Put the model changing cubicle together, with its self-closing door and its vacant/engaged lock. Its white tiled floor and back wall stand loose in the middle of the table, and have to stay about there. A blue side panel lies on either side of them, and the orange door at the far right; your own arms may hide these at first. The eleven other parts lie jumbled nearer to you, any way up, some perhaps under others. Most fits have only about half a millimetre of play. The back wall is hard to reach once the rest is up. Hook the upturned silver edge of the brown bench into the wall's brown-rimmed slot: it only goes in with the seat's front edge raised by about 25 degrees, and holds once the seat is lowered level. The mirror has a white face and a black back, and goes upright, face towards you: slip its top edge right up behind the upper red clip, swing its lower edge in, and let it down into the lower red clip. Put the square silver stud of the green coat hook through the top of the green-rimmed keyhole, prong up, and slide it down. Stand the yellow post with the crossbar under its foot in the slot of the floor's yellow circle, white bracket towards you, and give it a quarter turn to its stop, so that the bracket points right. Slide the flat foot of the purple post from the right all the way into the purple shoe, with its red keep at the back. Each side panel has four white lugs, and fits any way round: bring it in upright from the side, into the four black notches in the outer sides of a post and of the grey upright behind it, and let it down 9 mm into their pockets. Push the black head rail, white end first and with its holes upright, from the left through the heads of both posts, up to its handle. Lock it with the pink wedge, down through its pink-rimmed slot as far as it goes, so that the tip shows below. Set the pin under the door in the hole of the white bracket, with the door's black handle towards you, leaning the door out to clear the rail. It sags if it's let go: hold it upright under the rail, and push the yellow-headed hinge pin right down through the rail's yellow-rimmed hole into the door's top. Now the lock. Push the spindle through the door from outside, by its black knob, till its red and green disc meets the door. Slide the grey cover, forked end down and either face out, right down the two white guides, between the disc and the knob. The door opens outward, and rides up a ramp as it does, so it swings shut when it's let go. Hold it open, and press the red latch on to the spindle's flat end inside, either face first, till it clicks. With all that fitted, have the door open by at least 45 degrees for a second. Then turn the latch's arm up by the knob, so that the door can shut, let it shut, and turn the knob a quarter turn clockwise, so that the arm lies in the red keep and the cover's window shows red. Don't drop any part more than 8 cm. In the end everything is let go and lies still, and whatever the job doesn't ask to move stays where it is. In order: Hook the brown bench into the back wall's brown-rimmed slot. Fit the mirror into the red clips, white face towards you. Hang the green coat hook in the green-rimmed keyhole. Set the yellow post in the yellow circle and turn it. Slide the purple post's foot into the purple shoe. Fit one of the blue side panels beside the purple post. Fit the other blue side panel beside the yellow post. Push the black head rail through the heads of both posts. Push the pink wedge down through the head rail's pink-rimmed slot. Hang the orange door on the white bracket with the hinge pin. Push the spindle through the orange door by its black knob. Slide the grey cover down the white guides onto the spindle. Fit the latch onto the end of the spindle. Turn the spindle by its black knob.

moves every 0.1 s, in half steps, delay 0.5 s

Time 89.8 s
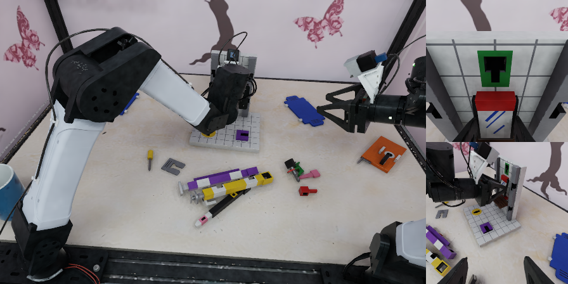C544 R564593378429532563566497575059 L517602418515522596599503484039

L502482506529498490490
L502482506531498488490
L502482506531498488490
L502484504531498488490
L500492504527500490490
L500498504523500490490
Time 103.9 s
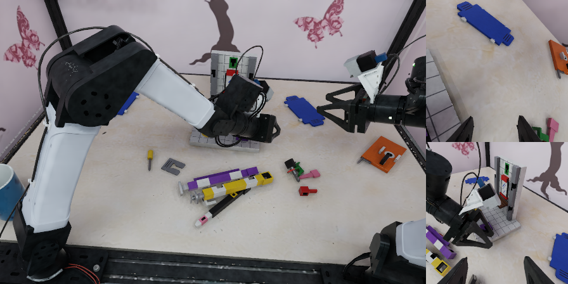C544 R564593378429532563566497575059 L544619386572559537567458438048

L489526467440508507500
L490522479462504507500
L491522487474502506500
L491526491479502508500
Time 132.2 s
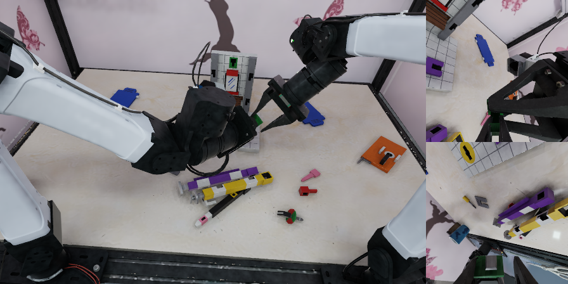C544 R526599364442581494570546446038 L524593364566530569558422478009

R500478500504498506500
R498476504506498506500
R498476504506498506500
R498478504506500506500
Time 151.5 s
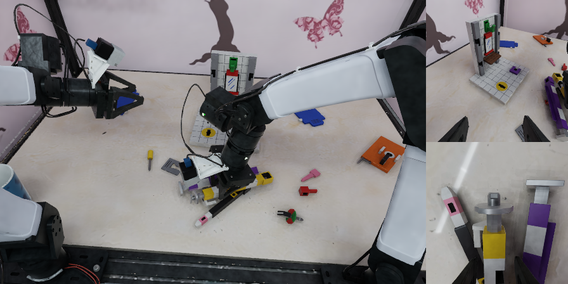C544 R509634344471596500465490593040 L460588380583534544546502411058

R500500500500500500483
R500500500500500500483
hold
hold
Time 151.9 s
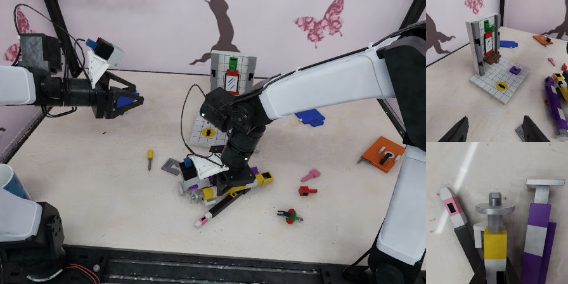C544 R509634344471596500466490593018 L460588380583534544546502411058

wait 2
R502500498
R502498498
R502494498500500498490
R504490498
R504486496
R506480496
R508472493498500496490
R509462491496500494490
R515440489494506494490 L512504495511506511500
R513420493494510496490 L523510490522512522500
R518398501488530501490 L550514472541530539500
R527382506484548501490 L573516456558544552500
R531386514474576502490 L591512435575560562493
R534394521464598503490 L598506422590570569493
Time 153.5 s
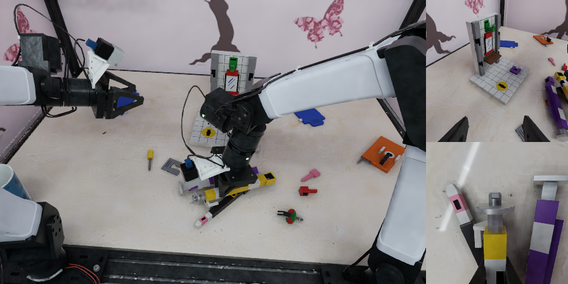C544 R511633343474597498466493594018 L460588380583534544546502411058

R522418526456614503490 L596502412595576567493
R508432527452620502490 L587498411599578563500
R490446531448622502490 L576498420590570551500
R479458536446622502490 L573498428581564542500
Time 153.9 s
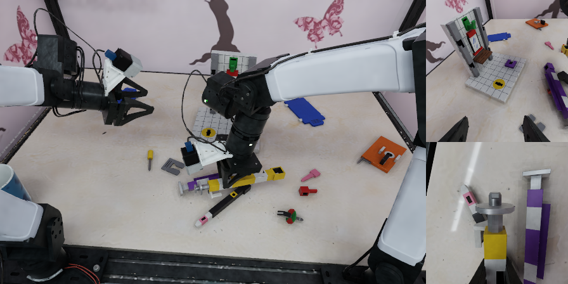C544 R513623343477597496479499598018 L469591376583541538530525408057

R471478542442622500490 L562502449562548529500
R469488543438622499490 L558502465546534519500
R466490547438618499490 L541504485527518510500
R464488551438616499490 L532504498512508503500
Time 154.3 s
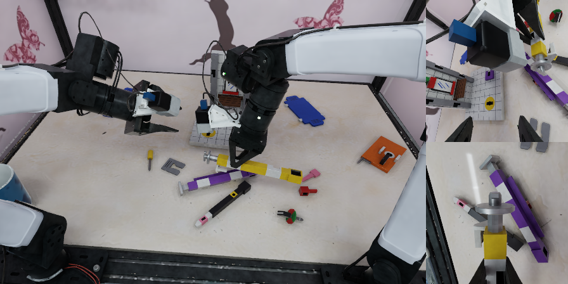C544 R517613347475597493532515594018 L486593361582553524479565427049

R466488551446602500490 L519496507508502499500
R469488546450590500490 L513488507506502498500
R477486536466564503490 L510484505506502496500
R480482532478542506490 L510484503506502496500
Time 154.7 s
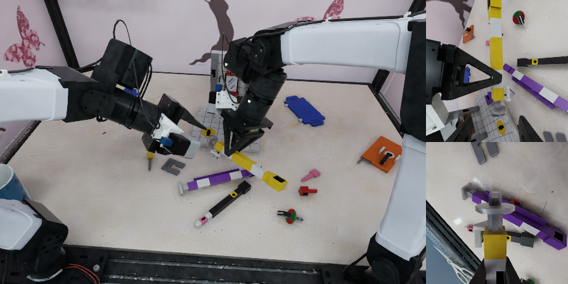C544 R514613352472595484578532553018 L496596350579559516452576456049

R486478521488524507490 L510484503506502496500
R487476519495514510490 L510484503506502496500
R489476515499508510490 L508484501506502496500
R491478513501504510490 L506486502
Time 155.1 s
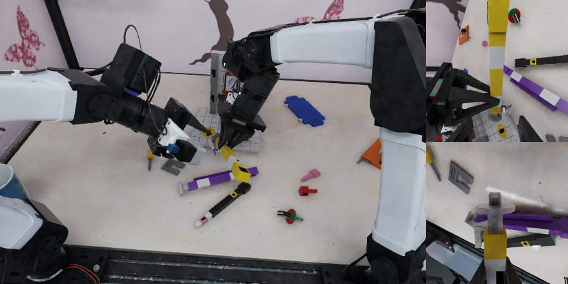C544 R509615357467591475594534501018 L498598350577561516449575458049

R491478515501502510490 L504490502
R491478515501502510490 L502494500
R493480513503502508490 L500496500
R496488506
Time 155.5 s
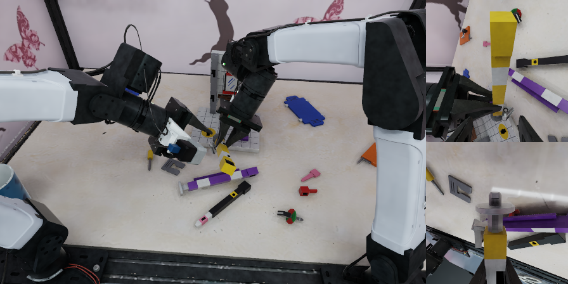C544 R508615359465590473594532487018 L498598350578560516450576460049

R498496500
R498496500
hold
hold
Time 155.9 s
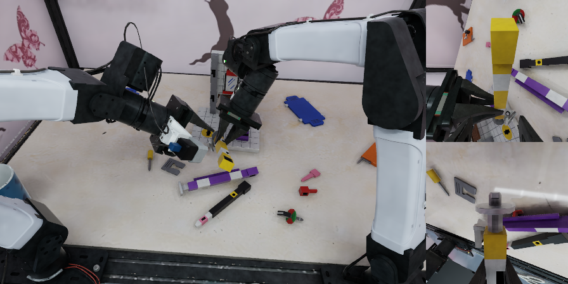C544 R507613360463589474593535485018 L499597350579559517450577461049

L508500503502498498500
L517504509
L529516512
L537530513
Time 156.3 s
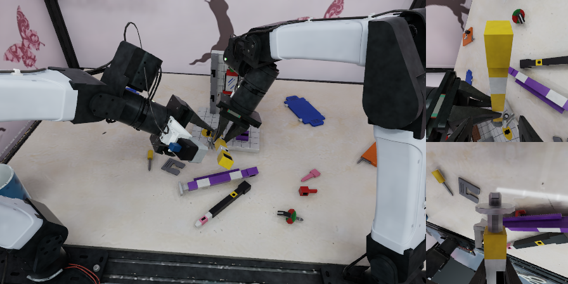C544 R506613361461589474592536485018 L499596350579559517450578461049

L537538511496496500500
L535536509494496498500
L525532506494496500500
L518534503492496503500
L508530499492496503500
